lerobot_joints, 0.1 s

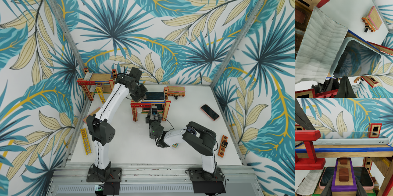R joints 59 115 52 65 59 -3, 360 11 173, 100 0 0, 0 -100 0, 31. L joints -25 113 125 -74 18 -59, 400 66 258, 26 -46 -85, 43 -74 52, 0. Camera -114 65 896, 62 -2 -78, -1 -100 2
{"right_j1.pos": 59.2, "right_j2.pos": 114.5, "right_j3.pos": 51.8, "right_j4.pos": 65.4, "right_j5.pos": 58.9, "right_j6.pos": -2.8, "right_grip.pos": 33, "left_j1.pos": -24.9, "left_j2.pos": 113.4, "left_j3.pos": 124.8, "left_j4.pos": -74.1, "left_j5.pos": 17.6, "left_j6.pos": -58.7, "left_grip.pos": 0}

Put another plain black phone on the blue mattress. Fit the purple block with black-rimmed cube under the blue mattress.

{"right_j1.pos": 59.0, "right_j2.pos": 114.8, "right_j3.pos": 52.7, "right_j4.pos": 65.7, "right_j5.pos": 58.7, "right_j6.pos": -2.7, "right_grip.pos": 0, "left_j1.pos": -25.5, "left_j2.pos": 113.1, "left_j3.pos": 122.7, "left_j4.pos": -71.2, "left_j5.pos": 17.5, "left_j6.pos": -59.3, "left_grip.pos": 0}
